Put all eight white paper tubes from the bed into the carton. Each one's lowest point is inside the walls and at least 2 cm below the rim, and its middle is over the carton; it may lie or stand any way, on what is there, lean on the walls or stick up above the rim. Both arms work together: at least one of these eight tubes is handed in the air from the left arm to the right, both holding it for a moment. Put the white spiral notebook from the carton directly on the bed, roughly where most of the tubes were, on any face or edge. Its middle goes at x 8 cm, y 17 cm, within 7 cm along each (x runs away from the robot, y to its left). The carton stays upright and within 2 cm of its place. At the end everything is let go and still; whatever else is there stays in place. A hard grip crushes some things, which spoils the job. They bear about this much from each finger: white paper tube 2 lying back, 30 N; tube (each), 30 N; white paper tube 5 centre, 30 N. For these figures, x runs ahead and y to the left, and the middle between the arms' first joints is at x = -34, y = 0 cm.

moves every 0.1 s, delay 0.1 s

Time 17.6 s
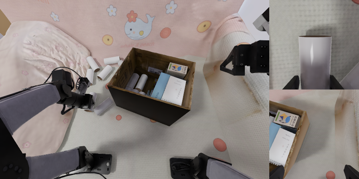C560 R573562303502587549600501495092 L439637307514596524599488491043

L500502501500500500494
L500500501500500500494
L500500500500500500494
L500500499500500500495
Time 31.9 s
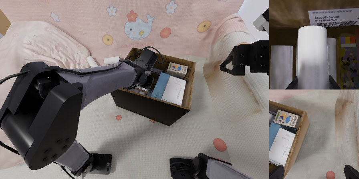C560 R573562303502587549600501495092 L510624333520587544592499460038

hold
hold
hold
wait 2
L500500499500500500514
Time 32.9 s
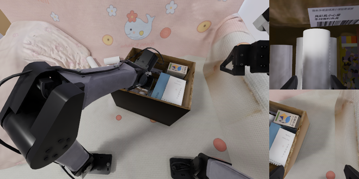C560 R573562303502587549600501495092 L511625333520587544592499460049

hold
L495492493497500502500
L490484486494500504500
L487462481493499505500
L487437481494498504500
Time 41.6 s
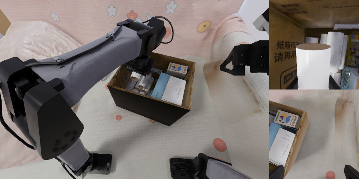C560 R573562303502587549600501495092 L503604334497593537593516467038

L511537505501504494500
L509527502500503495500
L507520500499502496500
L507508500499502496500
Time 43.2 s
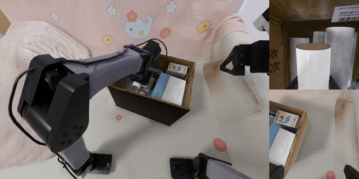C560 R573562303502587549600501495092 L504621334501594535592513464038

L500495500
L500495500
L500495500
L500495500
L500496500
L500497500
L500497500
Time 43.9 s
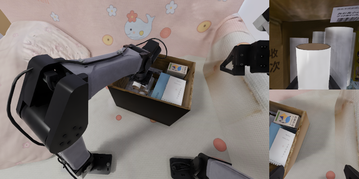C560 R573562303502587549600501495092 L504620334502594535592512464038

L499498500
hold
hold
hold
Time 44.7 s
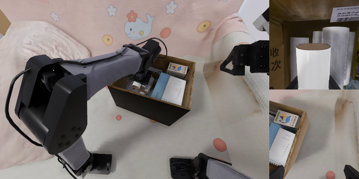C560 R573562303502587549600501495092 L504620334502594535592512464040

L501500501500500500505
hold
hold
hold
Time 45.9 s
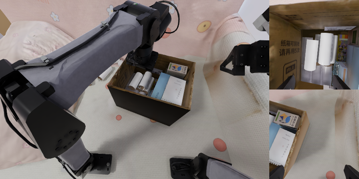C560 R573562303502587549600501495092 L506588332504592538594509467057

L450466510506487495500
L431482520506485494500
L420504521505486495500
L423518524506489495500
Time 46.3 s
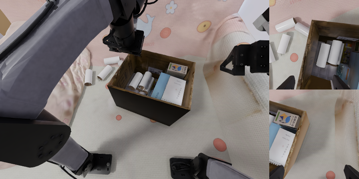C560 R573562303502587549600501495092 L489574336504589545598504483057

L431534525505493496500
L436542528505495497500
L439548529506497497500
L441550529507498497500
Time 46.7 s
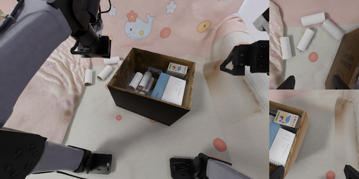C560 R573562303502587549600501495092 L461585340498589545600502499057

L443554527507498498500
L446556526507498498500
L453562522504499498500
L458570517501499498500
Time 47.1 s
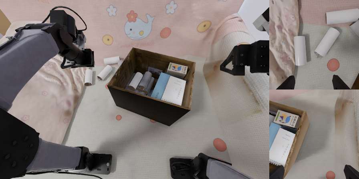C560 R573562303502587549600501495092 L440601343496589546600500508057

L473566511498500498500
L485556504496501498500
L496535505
L500523506
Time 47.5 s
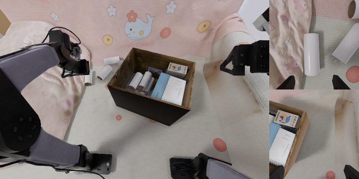C560 R573562303502587549600501495092 L430616344496590543599500511057

L500520504
L500521502
L500522500
L500522500
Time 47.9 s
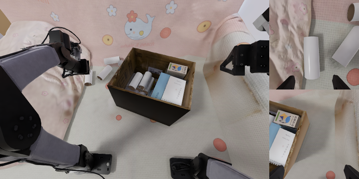C560 R573562303502587549600501495092 L430616346496589545600500510057

L501520499
L501512500
L501504501
hold
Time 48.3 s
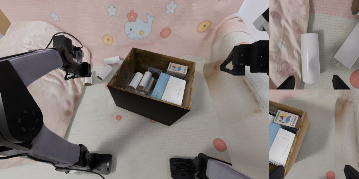C560 R573562303502587549600501495092 L430622345497591542600498509057

hold
hold
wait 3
L498513499499497500500
L496526499498494500500
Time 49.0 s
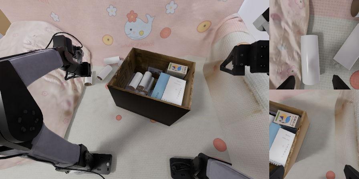C560 R573562303502587549600501495092 L430622346498590543600498509057

L496537498497494500500
L496541499497495500500
L496532499498496501500
L497522499499497501500
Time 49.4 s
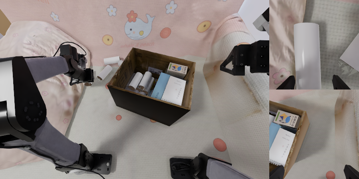C560 R573562303502587549600501495092 L431634343499593538599497511057

L496509502501497502495
L496503503501497502495
L496500503501497502494
L496501502500497502494
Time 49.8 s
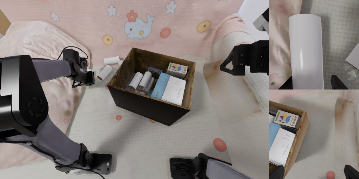C560 R573562303502587549600501495092 L431637343499593538599497511052

L496501501500497501494
L496501500500497501494
L497501500500497501494
L497501500500498501494
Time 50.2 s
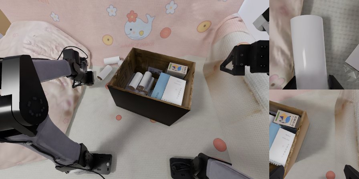C560 R573562303502587549600501495092 L431637343498592538599497512043

L498501500499498501494
L499501499499499501494
L499501499499499501494
L499501499499500501495
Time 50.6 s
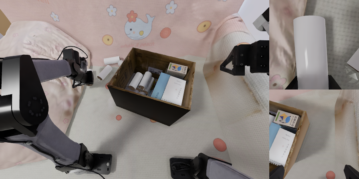C560 R573562303502587549600501495092 L430637344497592538599497514039

L500501499499500501507
L504490491496500500500
L508479483493499499500
L517455480493499499500
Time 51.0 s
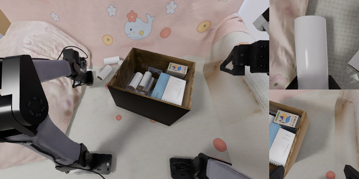C560 R573562303502587549600501495092 L430637343496593537599498515039

L527431481496500498500
L539411485501502498500
L544402488505503498500
L548407483505503498500
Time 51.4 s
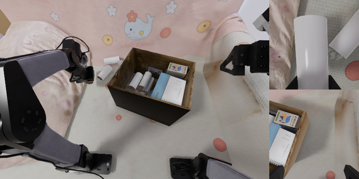C560 R573562303502587549600501495092 L437622340497594533599498514039

L550416476503504497500
L554423472502505496500
L556425471502505495500
L560428470503507494500
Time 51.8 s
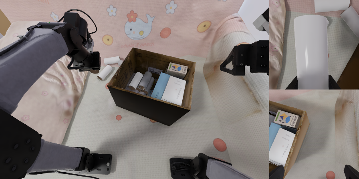C560 R573562303502587549600501495092 L454599337501593538600496507039

L563430470504509493500
L570439470505513492500
L576446472506516490500
L579468478505520489500
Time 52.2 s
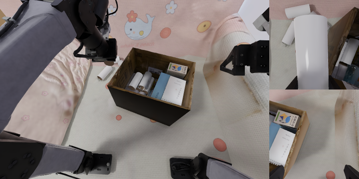C560 R573562303502587549600501495092 L477581333511590541599491493039

L580486484504522488500
L571517492502522489500
L567538502502521489500
L552558506500517492500
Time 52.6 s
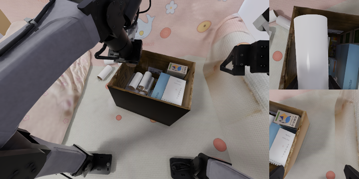C560 R573562303502587549600501495092 L499581328525589539595485473039

L544563509500514493500
L535555508502510493500
L531546506504508492500
L527535503504507492500
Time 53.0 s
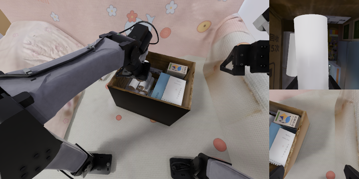C560 R573562303502587549600501495092 L507607328527591530593484466039

L525530502504506493500
L521521500502505494500
L517515497501505495500
L514506497501504495500
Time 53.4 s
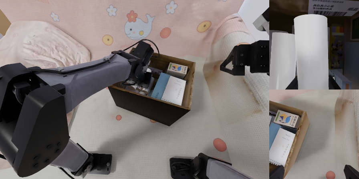C560 R573562303502587549600501495092 L510619328528591531592484464039

L512505495499504496500
L511504494498504497500
L510504493498504497500
L510504492498504497500
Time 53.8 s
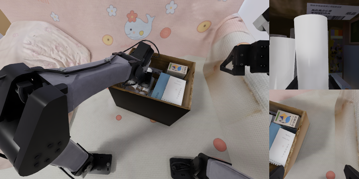C560 R573562303502587549600501495092 L511619329530590532591483463039

L510503492498504497500
L508503492498503497500
L505503493497503498500
L501502495
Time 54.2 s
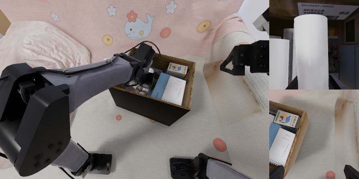C560 R573562303502587549600501495092 L513620328532589531590481461039

hold
L498498499
L498498500
L498498500
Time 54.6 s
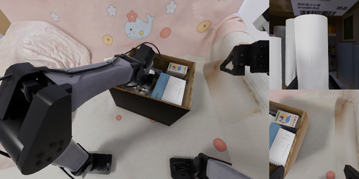C560 R573562303502587549600501495092 L514621327534590529589479460039

L498498500
L498497500
L498498501
L498497501
L499497501
L500497501
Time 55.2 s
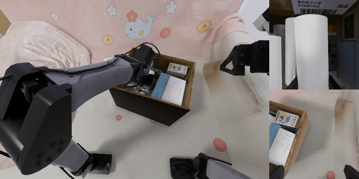C560 R573562303502587549600501495092 L514621326533590528590479460039

L500497501
L500497501
L500497502
L500497502
L501497502
L501497501
L501497501501499500514
L500497502501499500510
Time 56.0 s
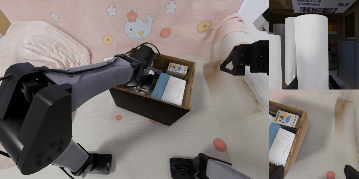C560 R573562303502587549600501495092 L513621326533590528589480460041

L500497502501499500505
L500497502
L500497502
L500497502
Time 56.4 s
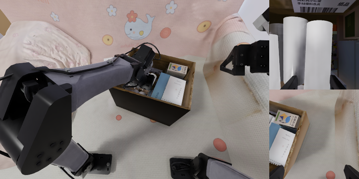C560 R573562303502587549600501495092 L513621326533590528589480460049

L500497502
L495489495498500501500
L488482489495501503500
L483461486494501504500
L480442486495501503500
L478426490496502502509
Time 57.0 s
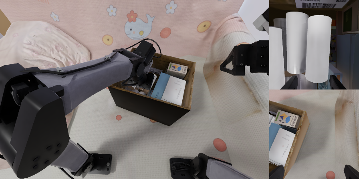C560 R573562303502587549600501495092 L511615324530592524590481461049

L477421490496503502509
L474427496495505503505
L471435500495507503500
L457458513496508503500
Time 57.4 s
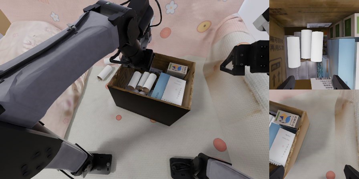C560 R573562303502587549600501495092 L506584327532590530590482459057

L447485523495509504500
L437516530495508506500
L435529535498509506500
L438540535501510505500
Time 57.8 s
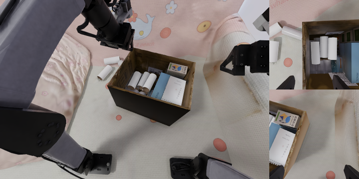C560 R573562303502587549600501495092 L487572338529589534590487459058

L440548537503510504500
L446560540505510504500
L451565543508510504500
L459573542508509504500
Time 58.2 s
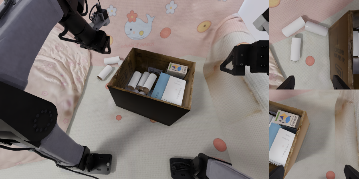C560 R573562303502587549600501495092 L464584346523591535590493457058

L463577541508508504500
L473579533506507502500
L480578526505506501500
L490564515502505499500
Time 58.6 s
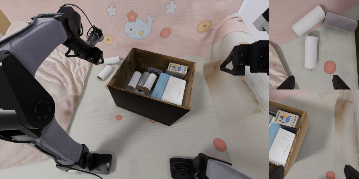C560 R573562303502587549600501495092 L451606353519591536589499453058

L497550509500504498500
L500531507501503497500
L501522505501503497500
L501519503500502497500
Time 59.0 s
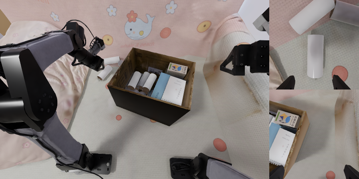C560 R573562303502587549600501495092 L449617355519591536588501452058

L502519501499502497500
L502519499498502497500
L502520498497502497500
L502518498497502497500
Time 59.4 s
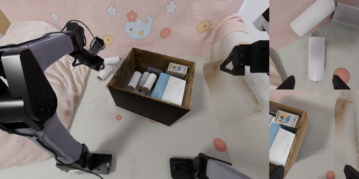C560 R573562303502587549600501495092 L449618356519591537587501451058

L501512499498501498500
L501505500
hold
hold
